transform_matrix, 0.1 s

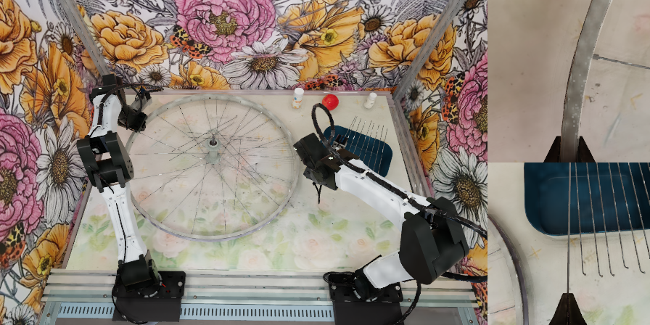R 315 -210 128, 47 -30 -83, -51 -86 2, 1. L 533 423 55, 28 -11 -95, -40 -92 -1, 13. Camera -124 29 928, 51 1 -86, 2 -100 -1
right matrix: 0.719 -0.508 0.473 0.315 -0.412 -0.861 -0.298 -0.210 0.559 0.019 -0.829 0.128; gripper: 0.001
left matrix: 0.875 -0.397 0.279 0.533 -0.381 -0.918 -0.110 0.423 0.300 -0.010 -0.954 0.055; gripper: 0.013

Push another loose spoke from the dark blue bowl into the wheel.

right matrix: 0.725 -0.504 0.470 0.312 -0.409 -0.864 -0.295 -0.209 0.555 0.022 -0.832 0.126; gripper: 0.000
left matrix: 0.876 -0.398 0.272 0.532 -0.381 -0.918 -0.113 0.421 0.294 -0.005 -0.956 0.056; gripper: 0.009
